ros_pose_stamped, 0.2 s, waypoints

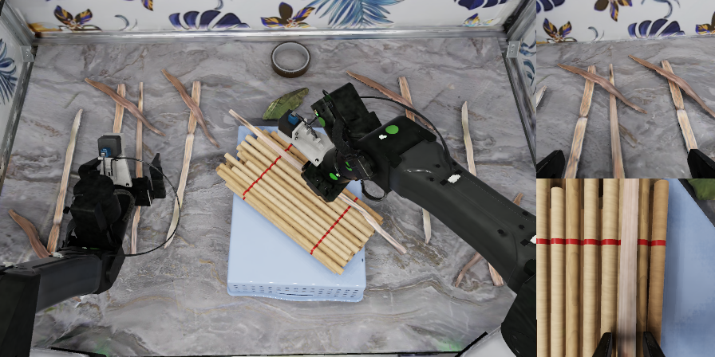R 334 -70 134, 26 30 -92, 75 -66 -1, 24. L 389 269 92, 93 -2 -36, -3 -100 -3, 94. Camera 11 12 838, 41 0 -91, -1 -100 -1
right_pose: {position: {x: 0.3335, y: -0.0696, z: 0.1338}, orientation: {x: -0.892, y: -0.403, z: -0.184, w: 0.087}}
right_gripper: {position: 0.0239}
left_pose: {position: {x: 0.3890, y: 0.2694, z: 0.0920}, orientation: {x: -0.826, y: 0.023, z: -0.564, w: 0.005}}
left_gripper: {position: 0.0936}

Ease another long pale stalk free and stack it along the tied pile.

right_pose: {position: {x: 0.3368, y: -0.0778, z: 0.1552}, orientation: {x: -0.894, y: -0.400, z: -0.183, w: 0.086}}
left_pose: {position: {x: 0.3890, y: 0.2694, z: 0.0921}, orientation: {x: -0.826, y: 0.023, z: -0.564, w: 0.005}}
